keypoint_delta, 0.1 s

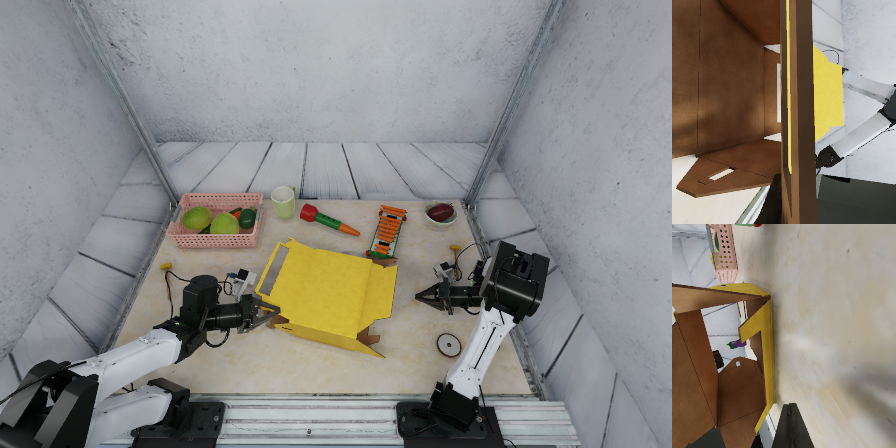R 251 835 455, -90 38 20, 37 93 -9, 0. L -147 736 360, 90 33 28, 37 -93 -9, 2. Camera 875, 0 75 66, 100 -1 0

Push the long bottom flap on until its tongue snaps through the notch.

R500500500500501501500501501 L499500505494508510496499509
